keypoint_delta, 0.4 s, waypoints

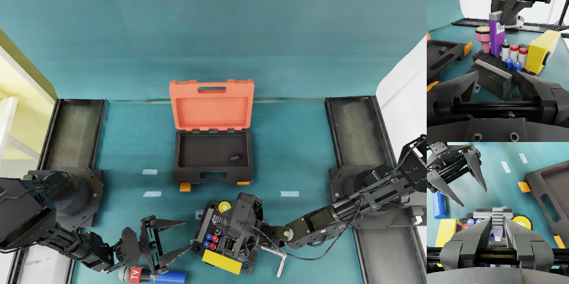R 8 724 110, -71 65 27, 35 -1 94, 16. L -94 787 81, 94 12 32, 32 0 -95, 61. Camera 873, -2 91 42, 100 2 0

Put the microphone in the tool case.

R501507499506500513494500484 L500500500501500496499500504
